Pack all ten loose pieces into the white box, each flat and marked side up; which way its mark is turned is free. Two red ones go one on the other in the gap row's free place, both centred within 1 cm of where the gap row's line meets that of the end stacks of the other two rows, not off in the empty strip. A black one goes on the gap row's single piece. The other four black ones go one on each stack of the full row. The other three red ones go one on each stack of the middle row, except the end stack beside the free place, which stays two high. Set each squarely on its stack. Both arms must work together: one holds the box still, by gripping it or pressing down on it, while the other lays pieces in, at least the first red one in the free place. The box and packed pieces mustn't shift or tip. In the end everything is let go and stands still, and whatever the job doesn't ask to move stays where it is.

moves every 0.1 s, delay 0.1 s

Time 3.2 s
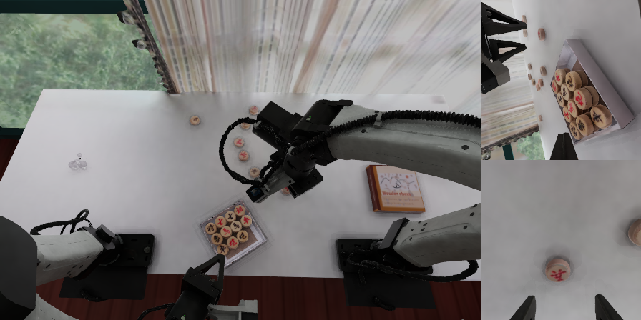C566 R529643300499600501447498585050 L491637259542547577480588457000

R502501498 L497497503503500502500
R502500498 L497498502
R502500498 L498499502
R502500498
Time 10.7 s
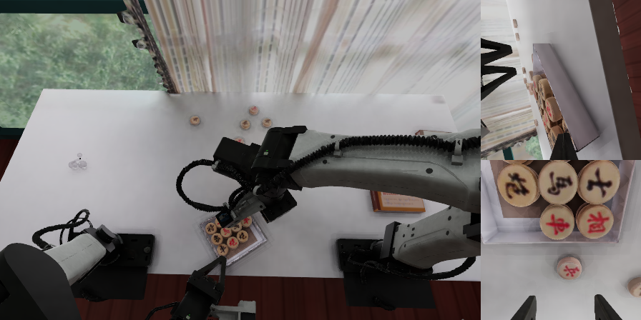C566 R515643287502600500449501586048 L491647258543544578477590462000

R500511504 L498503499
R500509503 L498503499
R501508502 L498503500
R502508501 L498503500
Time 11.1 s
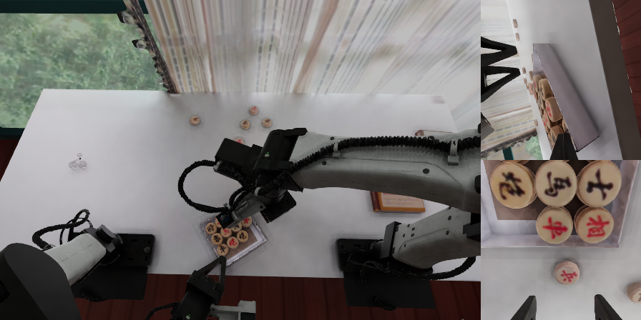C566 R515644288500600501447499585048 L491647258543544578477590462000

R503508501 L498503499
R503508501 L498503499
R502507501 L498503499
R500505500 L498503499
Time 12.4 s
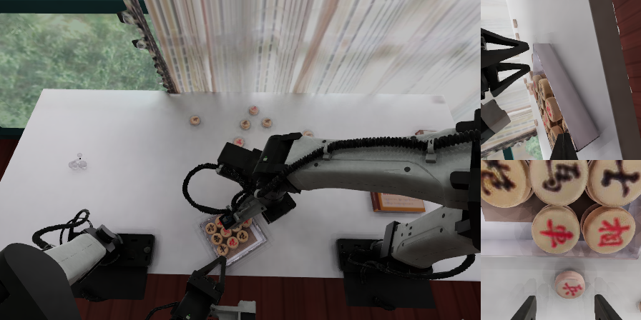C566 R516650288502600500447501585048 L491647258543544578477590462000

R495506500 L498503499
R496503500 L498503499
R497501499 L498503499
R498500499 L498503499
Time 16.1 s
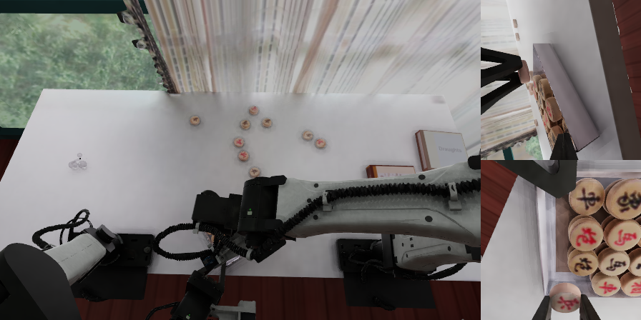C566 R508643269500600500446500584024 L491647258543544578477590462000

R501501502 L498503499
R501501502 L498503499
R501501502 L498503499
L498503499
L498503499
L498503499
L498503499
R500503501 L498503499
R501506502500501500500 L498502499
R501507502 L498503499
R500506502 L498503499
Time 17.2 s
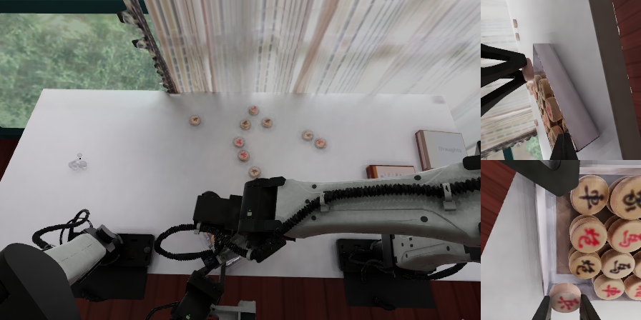C566 R509645269501600500447500584024 L491647258543544578477590462000

R499504502 L498503499
R498503502 L498503499
R499502502 L498503499
R499501502 L498503499
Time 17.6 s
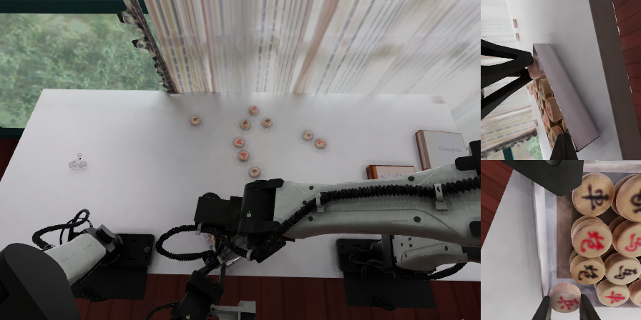C566 R509646269501600500447500584024 L491647258543544578477590462000

L498503499
L498503499
L498502499
L498503499
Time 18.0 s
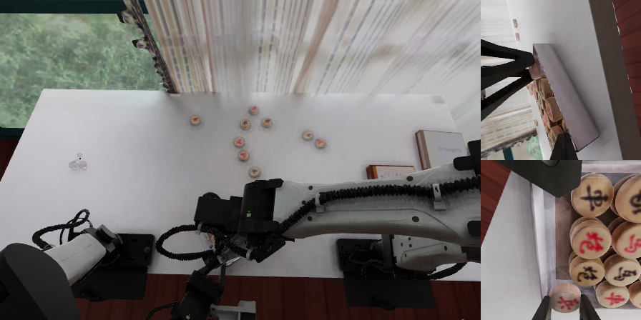C566 R509647269501600500447500585024 L491647258543544578477590462000

L498503499
L498503499
L498503499
R498500503500501501500 L498503499
R496500506500502502500 L498502499
R496500507500503502500 L498503499
R497500507500503502500 L498502499
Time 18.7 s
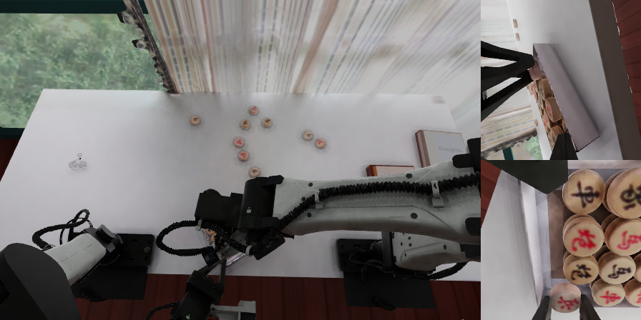C566 R508647271500600500448500586024 L491647258543544578477590462000

R498499505 L498503499
R498499503 L498503499
R498499501 L498503499
L498503499
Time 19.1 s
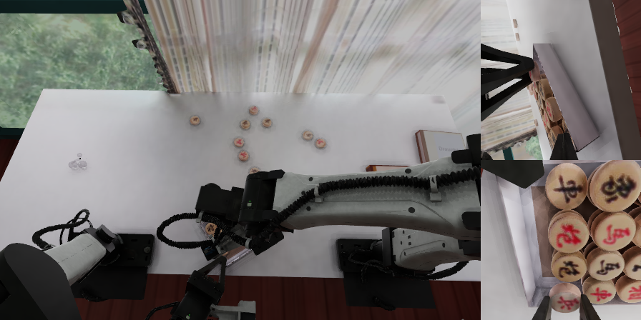C566 R508647273499600500450499587024 L491647258543544578477590462000

L498502499
L498502499
L498503499
L498503499
L498503499
L498503499
R499499500501500501514 L498502499
R499500500501500501510 L498503499
R499500500500500500506 L498502499
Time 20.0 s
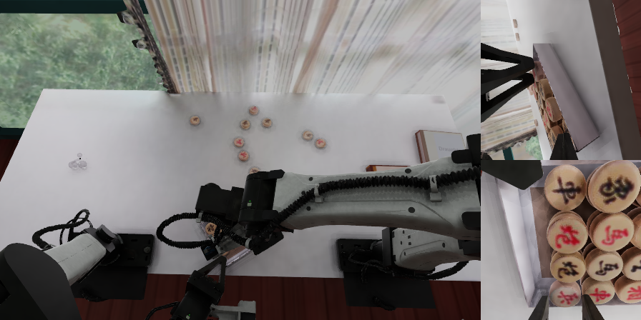C566 R508647273499600501450499587032 L491647258543544578477590462000

L498502499
L498503499
L498503499
L498503499
L498502499
L498503499
L498503499
R499495500 L498503499
R499491500 L498502499
R499484502 L498502499
R499477504500499501500 L498503499
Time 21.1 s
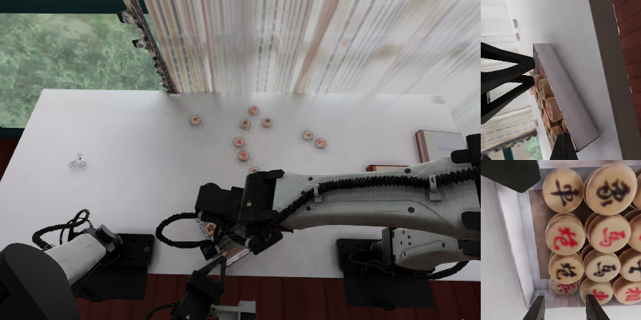C566 R507647273498600501450498587034 L491647258543544578478590462000

R501478516500494500505 L498503499
R504481529500490499505 L498503499
R505486549500482498500 L498503499
R504491562500475497500 L498502499
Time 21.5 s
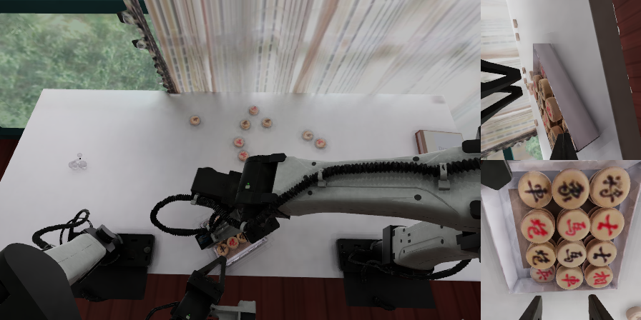C566 R505642280495600502449496586039 L491647258543544578478590462000

R503497571499469495500 L498503499
R504499573499465494500 L498502499
R504498568499463495500 L498502499
R505498562498463495500 L498503499
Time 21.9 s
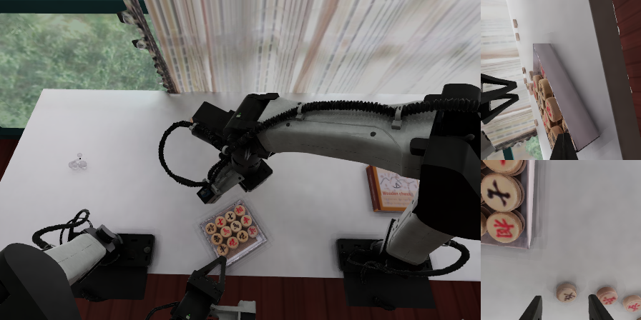C566 R502641306496600503433495574039 L491647258543544578478590462000

R507501544498468495500 L498503499
R508506529497474494500 L498502499
R510511509496481494500 L498502499
R508513499496487495500 L498503499
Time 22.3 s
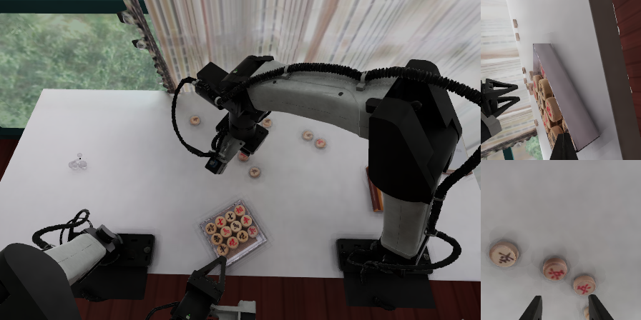C566 R501643323496600504418495557039 L491647258543544578478590462000

R508511495497492496500 L498503499
R506509494497494497500 L498503499
R506508494498495497500 L498503499
R506508494498496497500 L498502499
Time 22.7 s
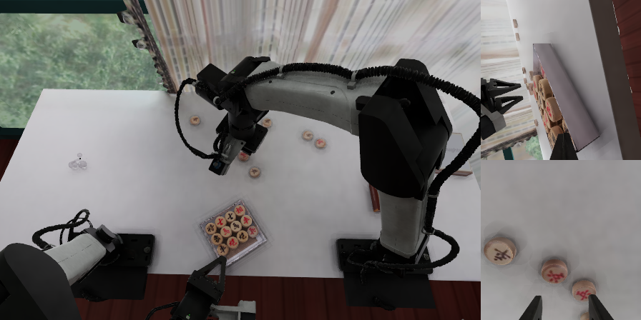C566 R501644324498600503414497551039 L491647258543544578478590462000

R506508495498497497500 L498502499
R506507496498497497500 L498503499
R506507496498497497500 L498502499
R505507495498497497500 L498503499
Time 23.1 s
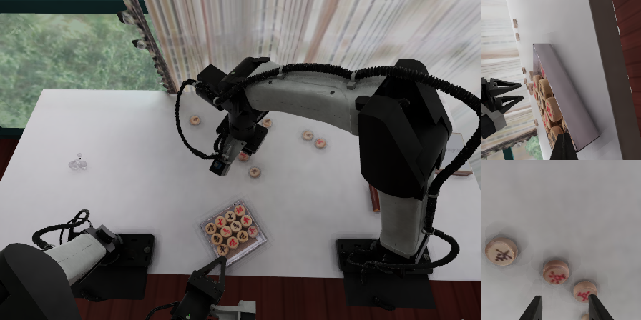C566 R501645324498600502414497551039 L491647258543544578478590462000

R505506495498497498500 L498503499
R504504497498498498500 L498503499
R503501498 L498503499
L498502499
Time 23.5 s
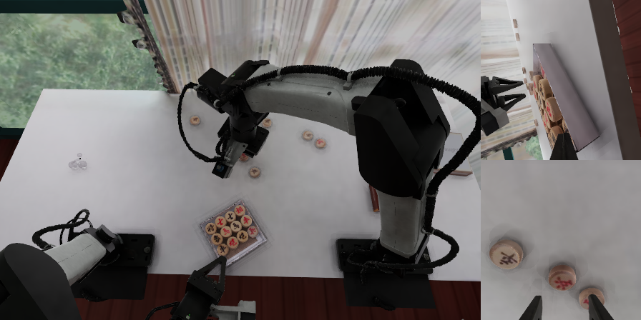C566 R502647323500600501413499549039 L491647258543544578478590462000

L498502499
L498503499
L498503499
L498502499
L498503499
L498503499
L498503499
L498502499
L498503499
L498502499
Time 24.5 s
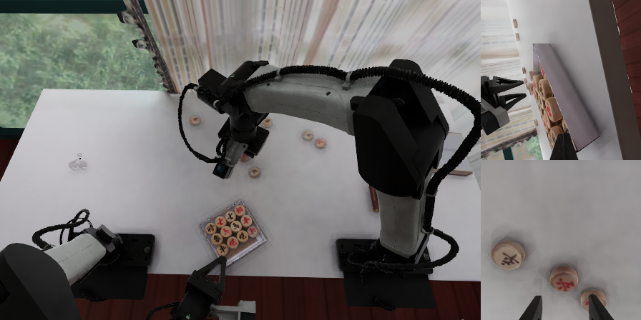C566 R503647322500600500412500548039 L491647258543544578478590462000

R499503500 L498503499
R499509499 L498503499
R499512499 L498503499
R500515499500500499500 L498502499
R498515501 L498502499
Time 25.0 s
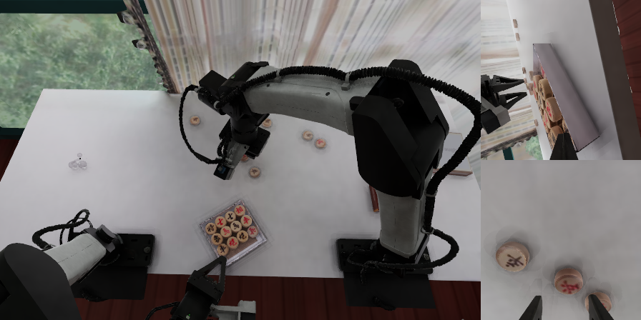C566 R504648322502600499412502548039 L491647258543544578478590462000

R496514502 L498503499
R495512502 L498503499
R495510502 L498502499
R495509502 L498503499
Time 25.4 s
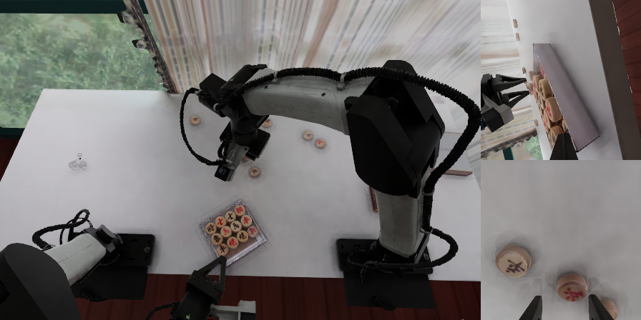C566 R504649321503600498412503548039 L491647258543544578478590462000

R496509502 L498502499
R496507501 L498502499
R496505501 L498503499
R497502501 L498503499
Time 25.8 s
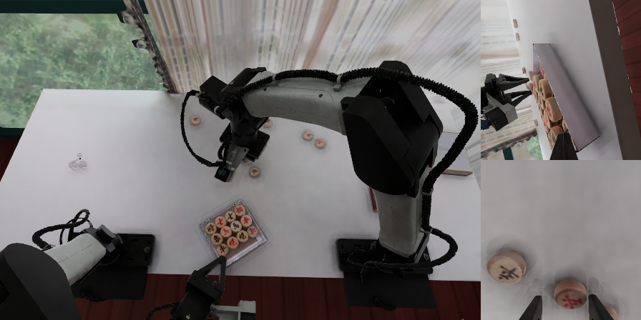C566 R504651322502600499412502548039 L491647258544544578478590462000

L498502499
L498502499
L498502499
L498503499
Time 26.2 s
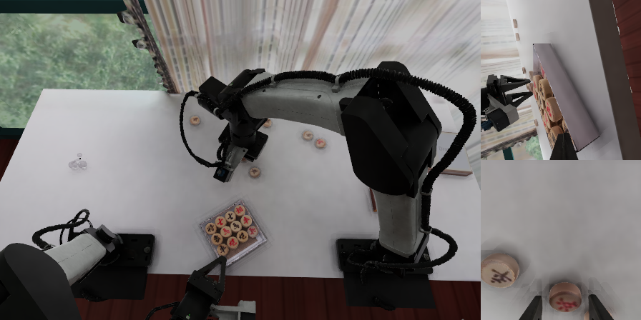C566 R503651322501600500412501548039 L491647258544544578478590462000

R501499499499500500479 L498503499
R501499499499500500479 L498503499
R501499499499500500489 L498503499
R501499499499500500494 L498503499
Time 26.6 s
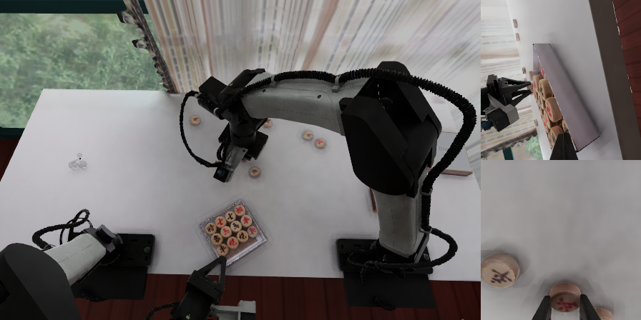C566 R503651322501600500412501548024 L491647258544544578478590462000

R501499500499500500494 L498502499
R501499500500500500494 L498503499
R501495499500500500504 L498502499
R501490499 L498503499
R502478487500504500500 L498503499
R503465476500507500500 L498502499
R505458452500514500500 L498502499
R507453432501520501500 L498503499
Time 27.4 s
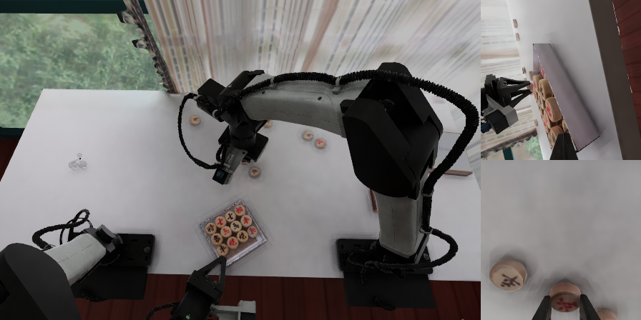C566 R503650319502600499414503551024 L491647258544544578478590462000

R509461416501526502500 L498502499
R510473410501530502500 L498502499
R510484414501533502500 L498503499
R507489421502534503500 L498503499
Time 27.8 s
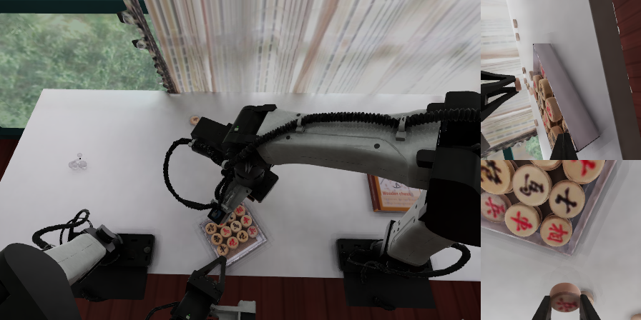C566 R507642291503600499424503564024 L491647258544544578478590462000

R501493441502531504500 L498503499
R497495458502527506500 L498502499
R492500480502521507500 L498502499
R490503493502515508500 L498502499
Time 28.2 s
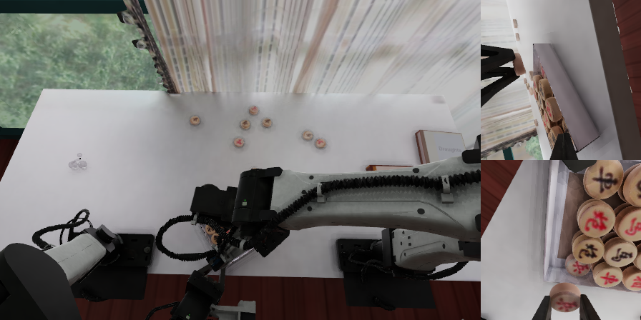C566 R511643271507600499440505580024 L491647258544544578478590462000

R488501499502510508500 L498503499
R487499500502505508500 L498503499
R488497500501503507500 L498503499
R490496500501502506500 L498502499
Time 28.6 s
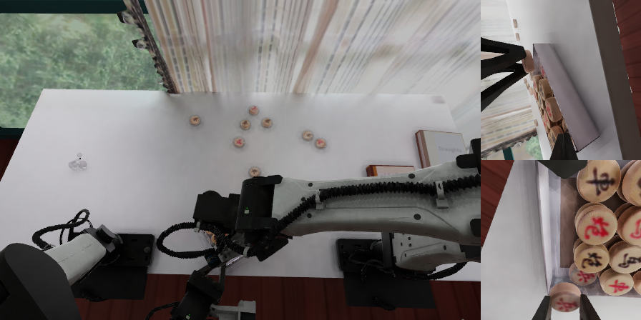C566 R511645270505600500447503585024 L491647258544544578478590462000

R492496500501502506500 L498502499
R492496500501501505500 L498502499
R493495500501501505500 L498503499
R492494500501501505500 L498502499
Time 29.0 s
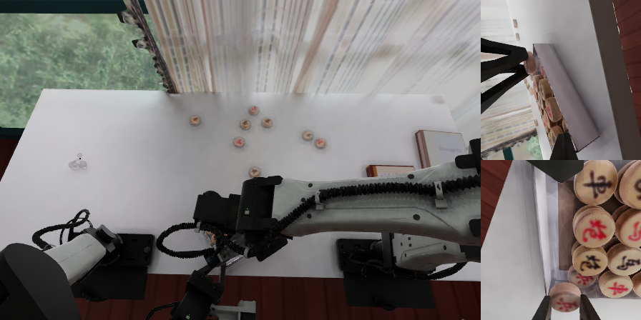C566 R510645270504600500448502585024 L491647258544544578478590462000

R493494500501501505500 L498502499
R494494500501500504500 L498502499
R496495500501500504500 L498503499
R498496500 L498502499
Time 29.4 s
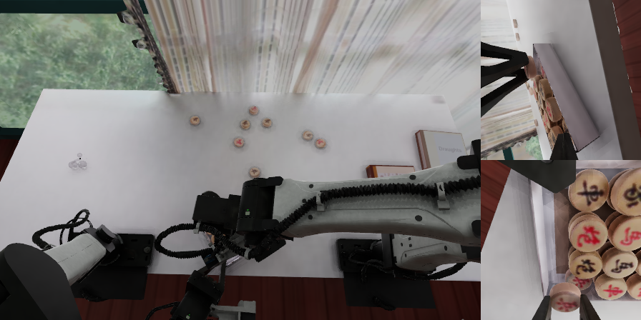C566 R509645270502600500448501586024 L491647258544544578478590462000

R499497500 L498502499
L498503499
L498502499
L498502499
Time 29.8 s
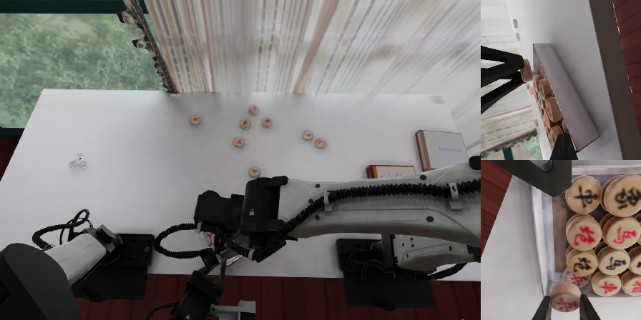C566 R508644269500600501449499586024 L491647258544544578478590462000

R500503500 L498502499
R500506501 L498502499
R501507500 L498502499
R501508500 L498503499
R500507501 L498503499
R499507501 L498502499
R500506501 L498502499
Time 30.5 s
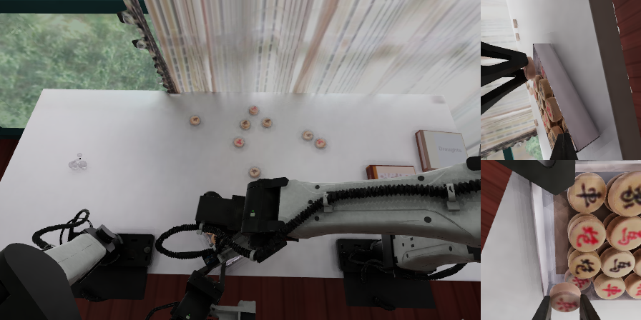C566 R509645269499600501449499586024 L491647258544544578478590462000

R501506500 L498502499
R501506500 L498503499
R501505500 L498502499
R501505500 L498502499
R502505500 L498502499
R502505500 L498502499
R502505500 L498502499
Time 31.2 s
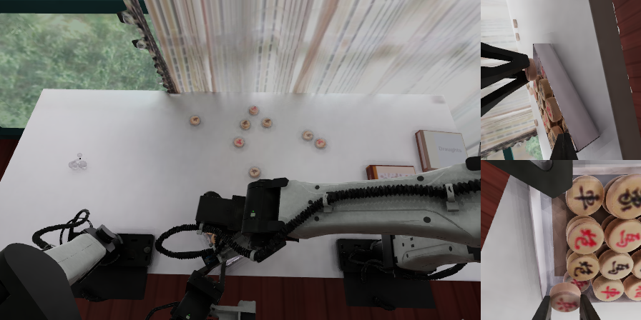C566 R508645269499600501449499586024 L491647258544544578478590462000

R501504500 L498502499
R501502500 L498502499
L498502499
L498502499
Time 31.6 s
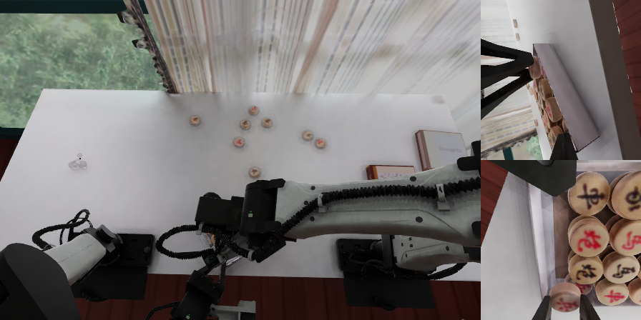C566 R509646269500600501449499586024 L491647258544544578478590462000

L498503499
R498500503500501501500 L498502499
R496501506500502502500 L498502499
R496501509500503502500 L498503499
R497501510500503502500 L498503499
R498501509500503501500 L498502499
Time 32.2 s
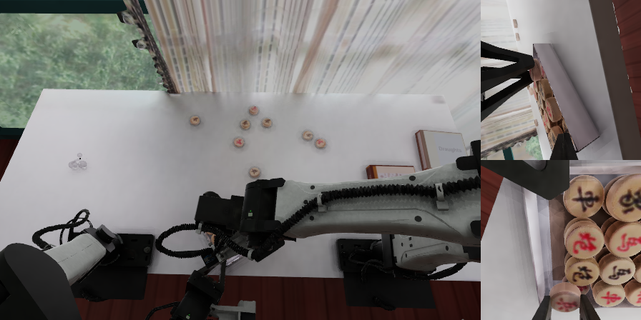C566 R508647270499600501449499586024 L491647258544544578478590462000

R499500506 L498502499
R499500504 L498502499
R499499503 L498503499
R499499503 L498503499
R499500503 L498503499
R499500503 L498502499
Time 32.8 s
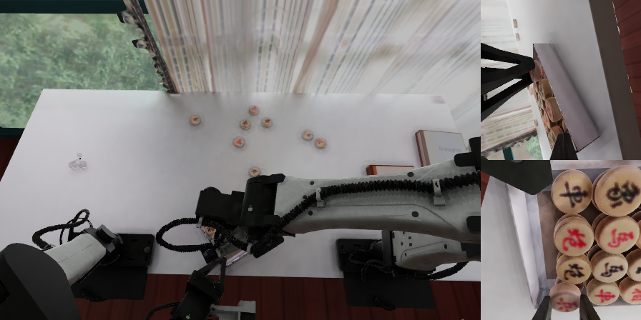C566 R508647272499600501451499587024 L491647258544544578478590462000

R499499502 L498502499
L498502499
L498502499
L498502499
L498502499
L498502499
L498503499
L498502499
L498502499
L498502499
L498502499
L498502499
L498502499
L498502499
L498502499
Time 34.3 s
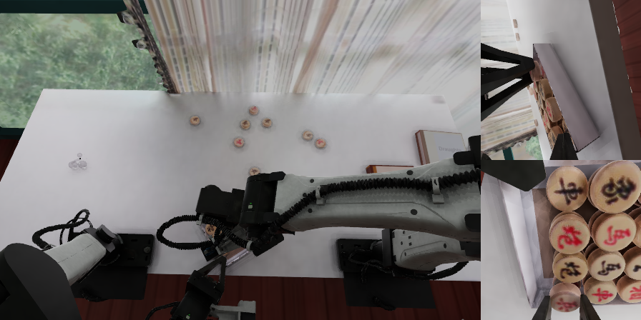C566 R508647272499600501451498587024 L491647258544544578478590462000

L498502499
L498502499
L498502499
L498502499
L498502499
L498502499
L498502499
R500500499500500501514 L498502499
R500500500500500501510 L498503499
R500500499500500500506 L499502499
L499502499
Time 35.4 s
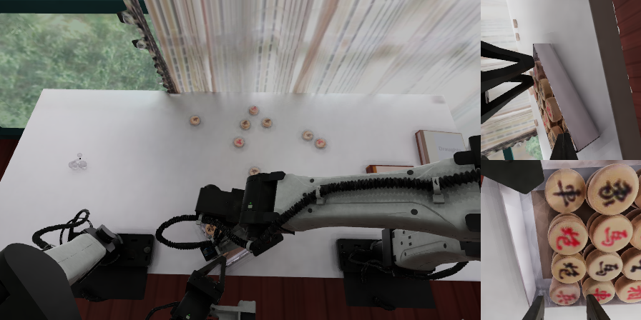C566 R508647272498600501451498587035 L491647258544544578478590462000

L498503499
L498502499
L498502499
L498502499
L498502499
L498502499
R500496500 L499501500
R500493500 L500499502
R500485502 L500494503
R500478504 L501490503
R505479516500500499515 L501483502
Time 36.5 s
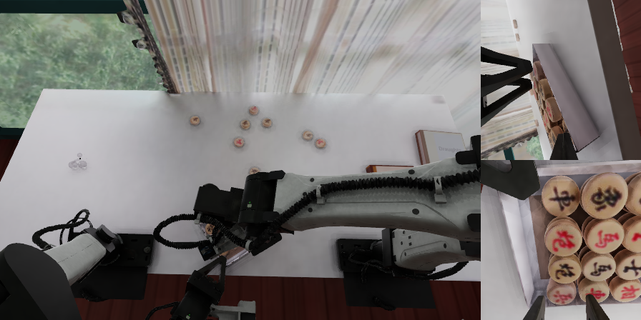C566 R506645273497600501451497587034 L491647258544544578477590462000

R510483528500499498515 L501476502
R516489549499498497508 L501472499
R517492562499496496500 L502468497502502499500
R517496567499494495500 L504469487503506498500
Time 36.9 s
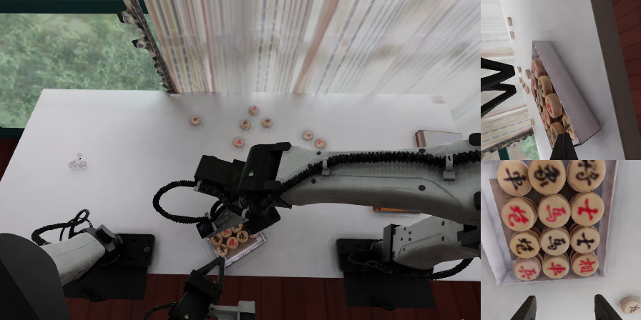C566 R506641285494600502454495589049 L490646258541549577476587458000

R517503565498492493500 L507470477503509497500
R517510547497491492500 L508473463503514496500
R516513533496491492500 L509476455502516496500
R513516514496492493500 L508479458503515497500
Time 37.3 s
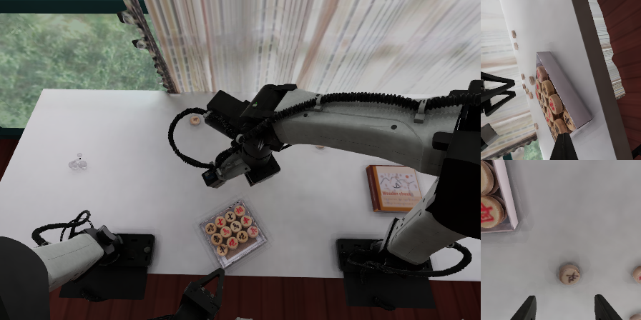C566 R507640308495600504454494589049 L491643250548549572472587459000

R510518503496493494500 L507482464504514498500
R508517497497495495500 L506484476506511499500
R507515496498497496500 L505485483506508499500
R506514496498498496500 L506485489505505498500
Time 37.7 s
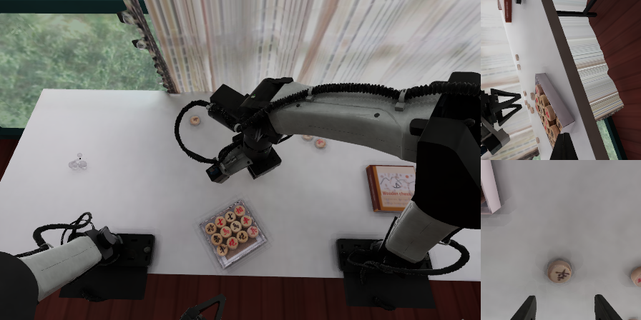C566 R509643311497600502450496586049 L491642239557550565468587462000

R507513495498499496500 L507485493505504497500
R507513495497499496500 L506484496505503497500
R508513495497499496500 L506484497505503497500
R508513495497499496500 L506484497505503497500
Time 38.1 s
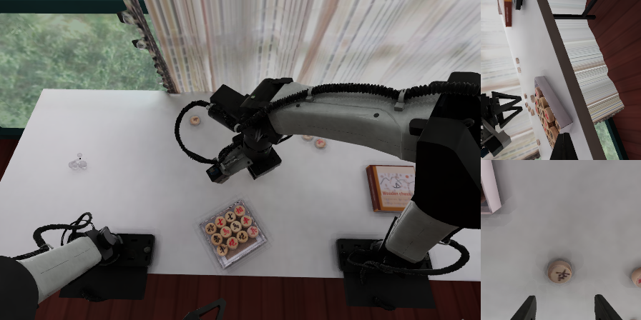C566 R509643311497600502449497586049 L491642238558550564467587462000

R506511495498499496500 L506484497505503497500
R504506497 L506486498505503497500
R502502500 L505488499504502497500
L503491501503502498500
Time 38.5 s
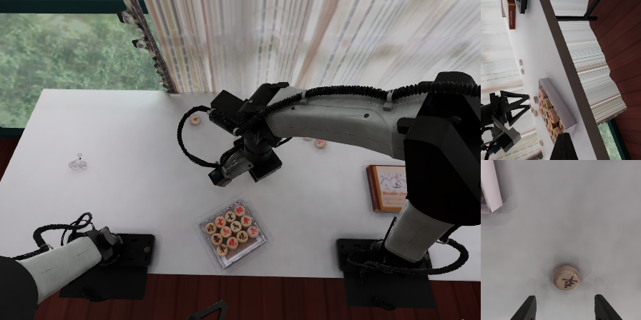C566 R510646310500600500449500586049 L492640237559549564467587465000

L502494500
L501497500
L500498500
hold
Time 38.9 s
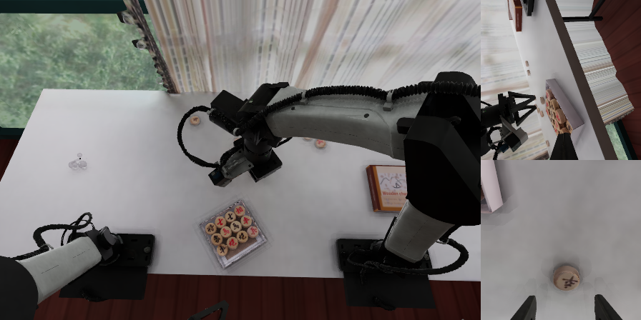C566 R510646310500600500448500586049 L493639237561546565467589468000

hold
R501506500
R500511500
R500514501
R498514502
R497510503
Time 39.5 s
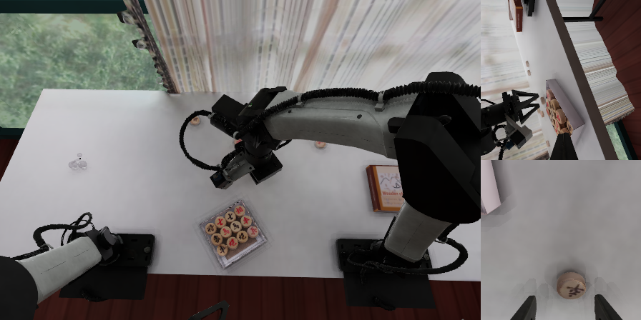C566 R511649309502600499448501586049 L493639237561546565467589468000

R496507504
R497503504
R497501503
R498500502
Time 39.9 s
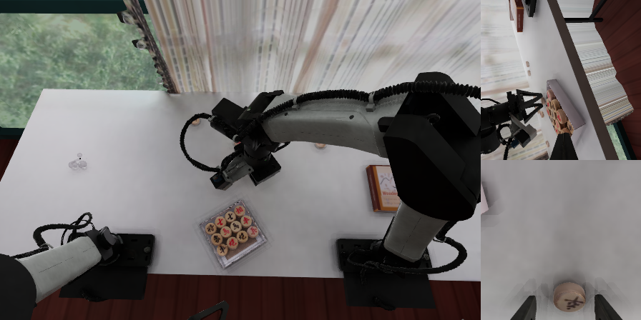C566 R510651309501600500448501586049 L493638237561546565468589467000

hold
hold
hold
hold
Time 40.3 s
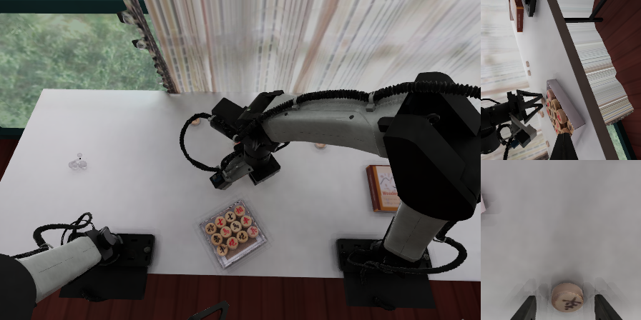C566 R510651310501600500448500586049 L493638237561546565468589467000

R500500500500500501469
R500500500500500500469
R500500500500500500484
R500499499500500500494
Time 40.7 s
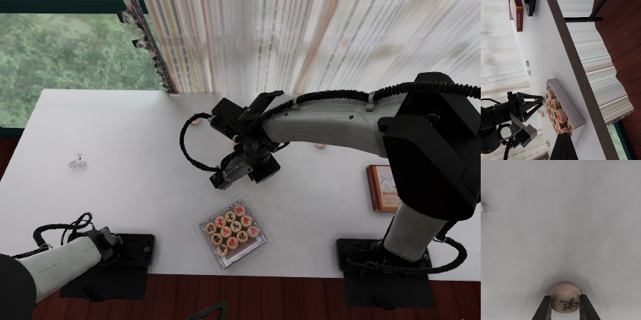C566 R510652310500600500448500586024 L493638237561546565468589468000

R500499500500500500494
R500499500500500500495
R500495500500500500505
R500490499
R493478490
R486465480
R473458459
R464455442
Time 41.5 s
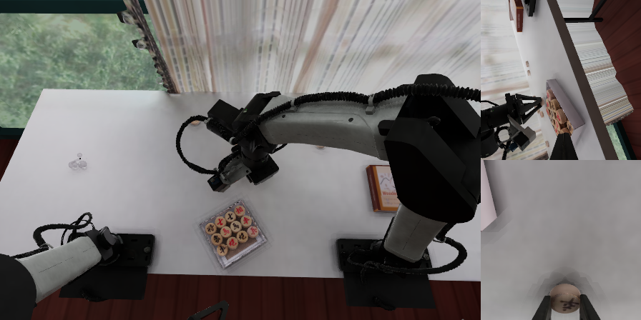C566 R508649307502600500447501584024 L493638237561546565468589467000

R464462425500504501500
R467469417500506501500
R477476418500508501500
R482479421500509502500
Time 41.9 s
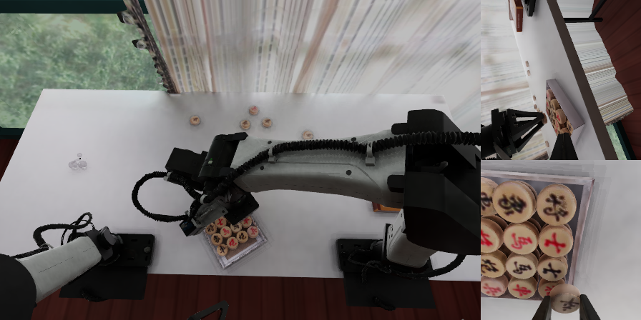C566 R496644282502600501441501581024 L493638237561546565468589467000

R489484439500510502500
R493487454500511502500
R496492476500510503500
R498498489500509503500
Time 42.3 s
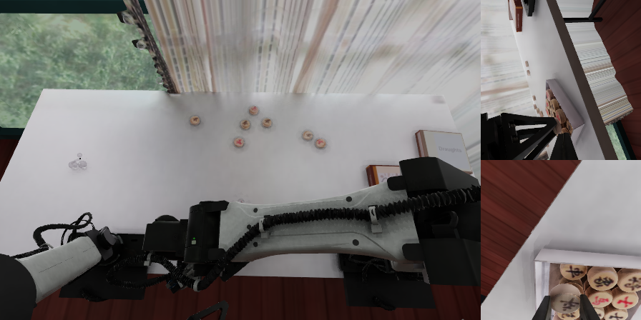C566 R493644261502600501442500581024 L493639237561546565468589467000

R498499497500507503500
R498500498499505503500
R496497498499504503500
R496496498499504503500
